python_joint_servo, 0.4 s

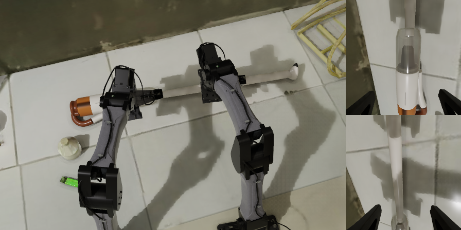R joints 8 119 114 -66 7 98, 474 -173 153, 33 -7 -94, -94 2 -34, 70. L joints -15 109 98 -46 0 74, 475 100 161, 51 -12 -85, -86 -4 -51, 91. Camera -104 52 1204, 43 -7 -90, -16 -99 0
right.servo_j([0.134, 2.069, 1.996, -1.154, 0.128, 1.712])
right.gripper.move(0.070)
left.servo_j([-0.257, 1.905, 1.708, -0.804, -0.002, 1.300])
left.gripper.move(0.091)

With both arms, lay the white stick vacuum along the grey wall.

right.servo_j([0.129, 2.053, 2.006, -1.186, 0.134, 1.677])
left.servo_j([-0.263, 1.906, 1.718, -0.816, -0.015, 1.290])
left.gripper.move(0.092)
